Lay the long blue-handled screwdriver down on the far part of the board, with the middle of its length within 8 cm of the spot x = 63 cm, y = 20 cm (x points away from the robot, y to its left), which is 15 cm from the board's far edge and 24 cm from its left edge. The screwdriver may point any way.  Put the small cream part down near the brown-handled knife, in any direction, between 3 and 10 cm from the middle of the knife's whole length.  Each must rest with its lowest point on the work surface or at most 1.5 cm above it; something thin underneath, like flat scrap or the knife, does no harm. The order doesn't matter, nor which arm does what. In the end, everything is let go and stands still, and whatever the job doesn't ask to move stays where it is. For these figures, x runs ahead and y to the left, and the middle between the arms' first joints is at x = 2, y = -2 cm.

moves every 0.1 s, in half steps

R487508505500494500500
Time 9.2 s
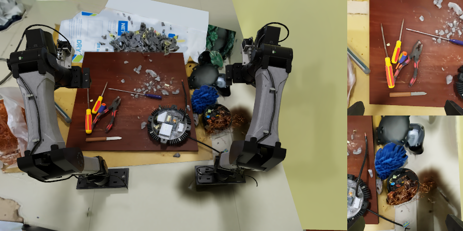C560 R562645370498588547600501502092 L412643364499588548600499504092

R475516509502490502500
R452532519504480502492
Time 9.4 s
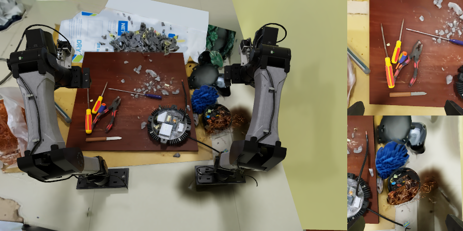C560 R560647371497589546600501505091 L412643364499588548600499504092

R434538527506472503492
R433530526512472503495
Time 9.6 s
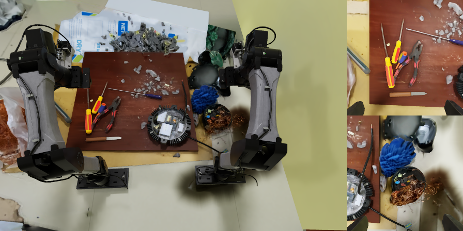C560 R555652372493590543599502512085 L412643364499588548600499504092

R430522530515472506493
R428522532517470506493
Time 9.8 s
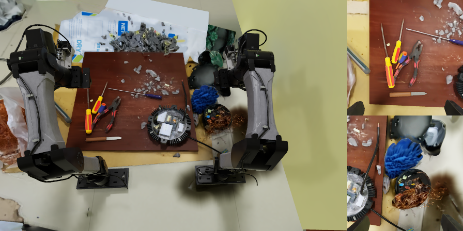C560 R550656374490590543598502518080 L412643364499588548600499504092

R419524535517466508500
R440510527515474508500
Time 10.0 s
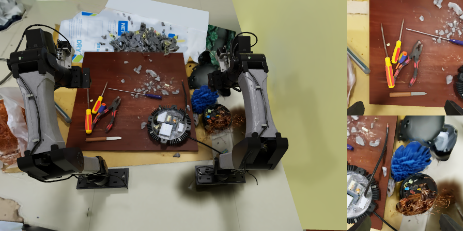C560 R545659376486589544597503525078 L412643364499588548600499504092

R440510527517474508493
R434518531515470508493
